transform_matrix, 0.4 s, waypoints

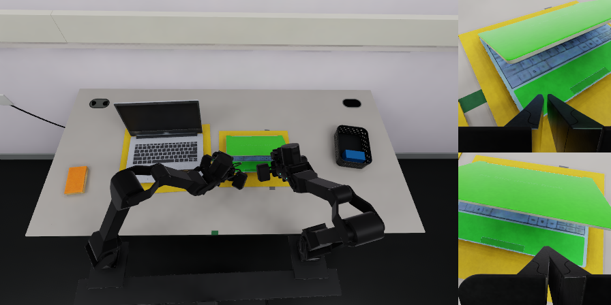R 319 -250 105, 64 14 -76, 21 -98 -1, 0. L 331 -76 69, 63 -45 -63, -53 -84 6, 7. Camera -143 -39 1000, 50 -3 -86, -2 -100 2
right matrix: 0.742 0.209 0.637 0.319 0.152 -0.978 0.143 -0.250 0.652 -0.009 -0.758 0.105; gripper: 0.000
left matrix: 0.559 -0.534 0.634 0.331 -0.298 -0.843 -0.448 -0.076 0.774 0.062 -0.631 0.069; gripper: 0.007

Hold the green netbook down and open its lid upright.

right matrix: 0.734 0.196 0.650 0.348 0.148 -0.981 0.129 -0.248 0.662 0.002 -0.749 0.089
left matrix: 0.479 -0.576 0.662 0.340 -0.332 -0.817 -0.471 -0.081 0.813 0.005 -0.583 0.033; gripper: 0.000
